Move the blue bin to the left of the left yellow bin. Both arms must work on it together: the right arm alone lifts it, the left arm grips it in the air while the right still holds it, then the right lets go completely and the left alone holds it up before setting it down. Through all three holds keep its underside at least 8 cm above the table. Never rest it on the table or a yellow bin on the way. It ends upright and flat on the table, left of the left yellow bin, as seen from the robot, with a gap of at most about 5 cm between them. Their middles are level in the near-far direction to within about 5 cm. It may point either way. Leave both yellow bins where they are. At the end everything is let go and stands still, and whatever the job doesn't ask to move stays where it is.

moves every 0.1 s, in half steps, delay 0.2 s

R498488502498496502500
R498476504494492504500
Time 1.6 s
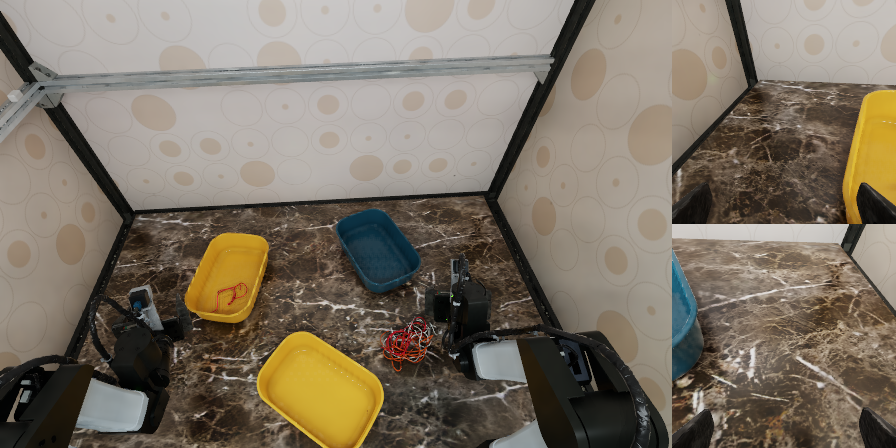C549 R565686362517548586598488488093 L394673348466518592594508533093

R491440512488482507491
R491402526485474511491
R478392541481466515487
R466416540469458516492
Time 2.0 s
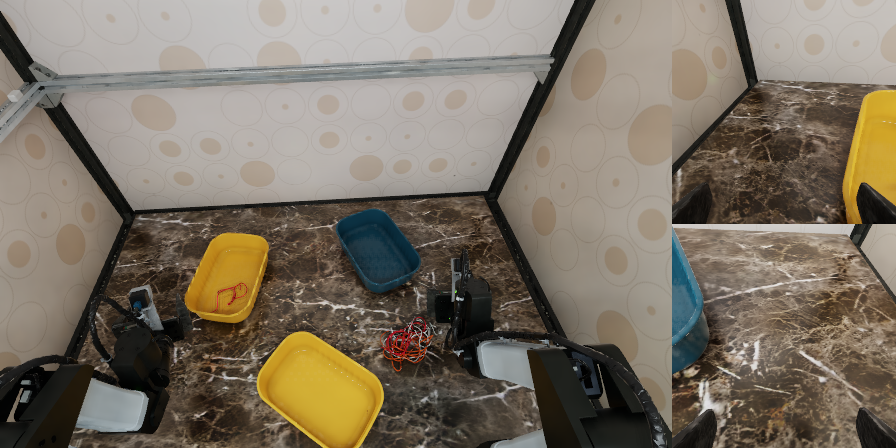C549 R565686360513553584599489492089 L394673348466518592594508533093

R452474544459456516488
R443510547455456516492
R450534535461464514500
R452534540467466514492
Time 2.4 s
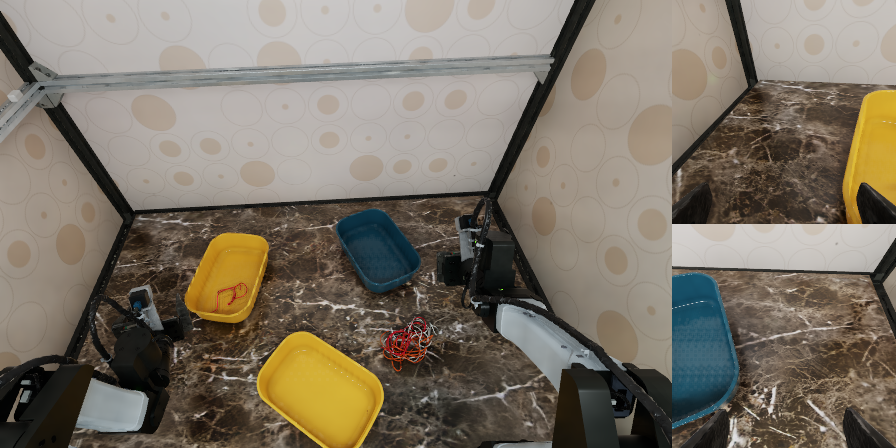C549 R562666373495558581599496509071 L394673348466518592594508533093

R453520548473468515492
R455508564479468513495
R468502542485478509500
R470504530485480509493
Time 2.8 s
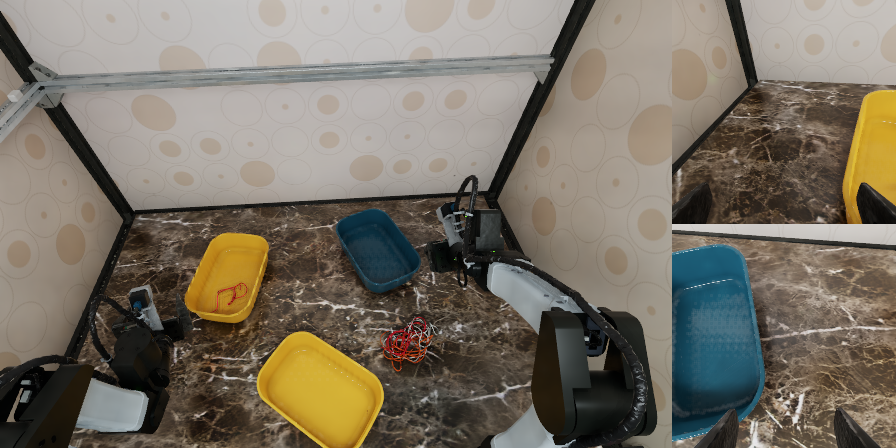C549 R555672381479570568597505525061 L394673348466518592594508533093

R471504524485482509494
R470502536487482509500
R472504531489484509500
R477504521490484507500
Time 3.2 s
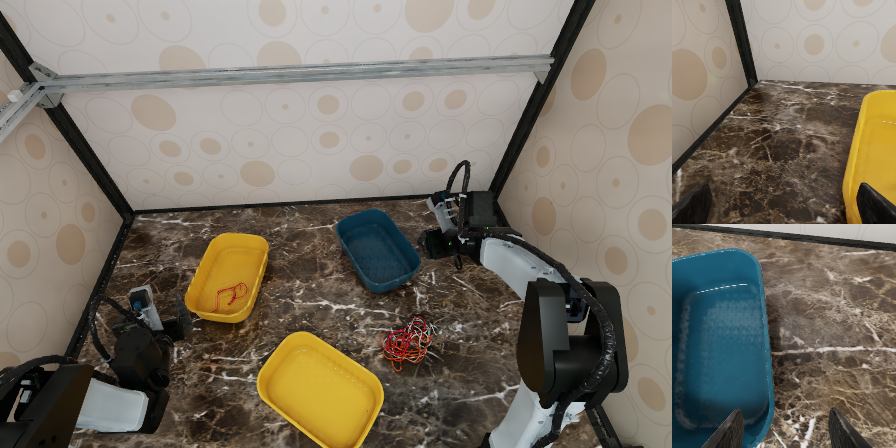C549 R552673387471573562594510532055 L394673348466518592594508533093

R479502515492486508500
R483498511494490506500
R483498509494492506500
R485498511494492506500
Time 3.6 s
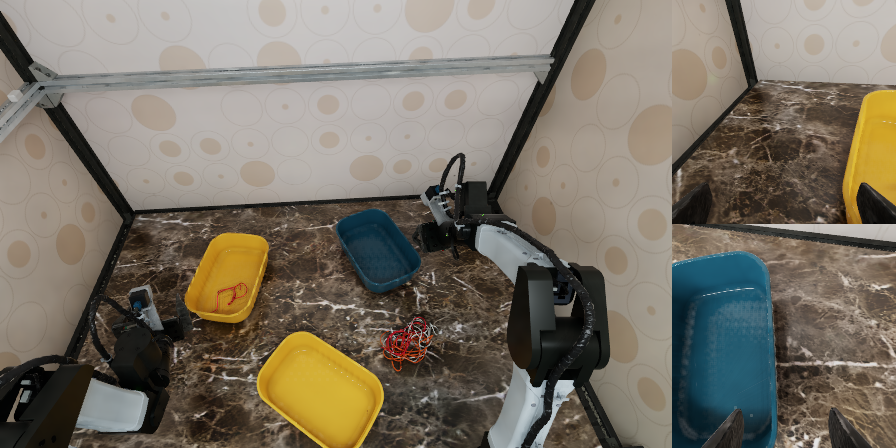C549 R549675392465575556592514537055 L394673348466518592594508533093

R485498515496490506500
R483500517496490506500
R485500511496492506500
R488496505496494504500
